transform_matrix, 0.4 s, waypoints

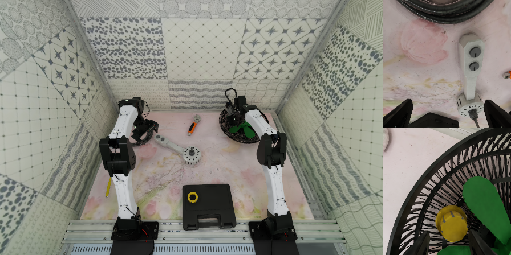R 581 -188 72, 42 19 -88, 40 -92 -1, 48. L 425 285 134, 2 -21 -98, 77 -63 15, 91. Camera -109 61 875, 63 -1 -78, 0 -100 1
right matrix: 0.813 0.398 0.425 0.581 0.350 -0.917 0.191 -0.188 0.466 -0.007 -0.885 0.072; gripper: 0.048
left matrix: 0.643 0.766 0.015 0.425 0.751 -0.626 -0.209 0.285 -0.151 0.146 -0.978 0.134; gripper: 0.091

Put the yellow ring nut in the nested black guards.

right matrix: 0.769 0.480 0.422 0.521 0.430 -0.877 0.213 -0.167 0.473 0.018 -0.881 0.130; gripper: 0.057
left matrix: 0.643 0.766 0.014 0.425 0.750 -0.626 -0.213 0.285 -0.154 0.147 -0.977 0.134; gripper: 0.092
